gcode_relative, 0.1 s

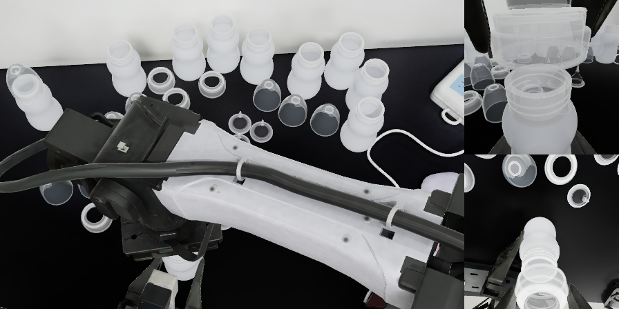R 134 59 132, -1 -2 -100, 19 -98 1, 43. L 126 63 44, 96 -27 -7, -27 -96 -2, 48. Camera -23 -10 745, 40 1 -92, 4 -100 0

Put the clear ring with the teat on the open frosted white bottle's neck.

T1 G91 G1 X-1.2 Y-0.9 Z-1.5 A0.0 B0.0 C0.0 S32.5
T2 G91 G1 X0.0 Y0.0 Z0.0 A0.0 B0.0 C0.0 S36.1
